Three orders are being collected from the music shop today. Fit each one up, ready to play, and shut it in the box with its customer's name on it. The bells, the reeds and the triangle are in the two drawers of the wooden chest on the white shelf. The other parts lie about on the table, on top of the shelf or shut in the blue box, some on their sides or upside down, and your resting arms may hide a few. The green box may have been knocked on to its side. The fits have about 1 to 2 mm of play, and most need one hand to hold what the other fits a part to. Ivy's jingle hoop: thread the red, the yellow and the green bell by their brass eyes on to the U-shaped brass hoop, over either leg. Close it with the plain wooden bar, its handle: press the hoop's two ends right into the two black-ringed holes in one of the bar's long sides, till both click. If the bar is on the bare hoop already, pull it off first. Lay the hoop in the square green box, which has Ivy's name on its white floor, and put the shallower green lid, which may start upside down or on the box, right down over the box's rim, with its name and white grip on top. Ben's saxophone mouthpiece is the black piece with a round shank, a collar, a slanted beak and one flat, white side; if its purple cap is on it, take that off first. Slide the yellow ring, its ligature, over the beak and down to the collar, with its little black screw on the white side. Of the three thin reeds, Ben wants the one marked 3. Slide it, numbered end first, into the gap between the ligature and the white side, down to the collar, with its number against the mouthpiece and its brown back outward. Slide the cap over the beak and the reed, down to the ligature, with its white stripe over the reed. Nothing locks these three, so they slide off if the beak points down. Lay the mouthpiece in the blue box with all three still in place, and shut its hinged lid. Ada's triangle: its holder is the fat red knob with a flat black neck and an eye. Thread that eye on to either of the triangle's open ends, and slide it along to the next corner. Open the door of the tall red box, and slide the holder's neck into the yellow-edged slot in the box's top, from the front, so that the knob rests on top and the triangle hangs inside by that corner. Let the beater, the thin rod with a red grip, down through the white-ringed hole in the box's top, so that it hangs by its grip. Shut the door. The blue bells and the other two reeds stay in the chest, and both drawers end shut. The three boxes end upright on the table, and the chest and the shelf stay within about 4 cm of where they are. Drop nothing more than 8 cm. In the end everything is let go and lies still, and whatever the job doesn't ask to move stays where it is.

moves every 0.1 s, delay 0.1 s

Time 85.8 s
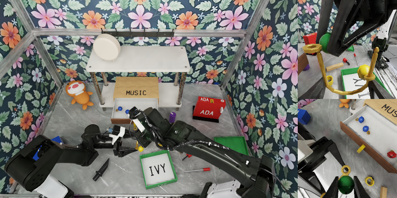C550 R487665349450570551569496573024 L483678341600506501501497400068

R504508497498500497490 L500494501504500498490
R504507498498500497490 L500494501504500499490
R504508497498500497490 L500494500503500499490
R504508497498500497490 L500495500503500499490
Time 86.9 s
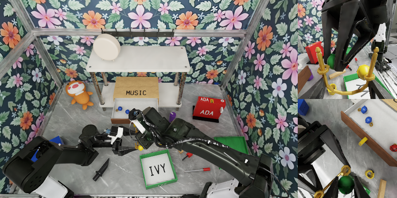C550 R489667346455577545567497574025 L484671340600499499499510401068

R494477508506501507490 L500523504487498506490
R494480507506501506490 L500523504487498506490
R495483506506501506490 L500523504487498506490
R495483506506501506490 L500522504488498506490
R494482507506501506490 L500521504488498506490
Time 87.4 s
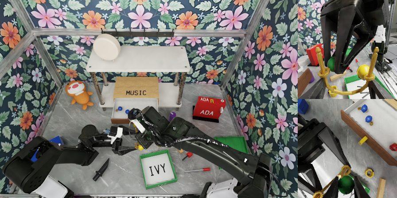C550 R490667346456578544567496574025 L484671340600499498499511401068

R494478507506501507490 L499517504490498505490
R493477507506501507490 L498514504492498504490
R493477507506501508490 L498510503494498503490
R493477506506500508490 L498505503496498501490
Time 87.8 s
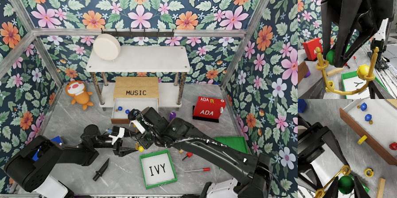C550 R490668346456578545568496573025 L484676340600504498498502400068

R493478506506500507490 L499501503
R494479505505500507490 L499498503
R495481503504500506490 L500497501
R496483503504500505490 L500496500
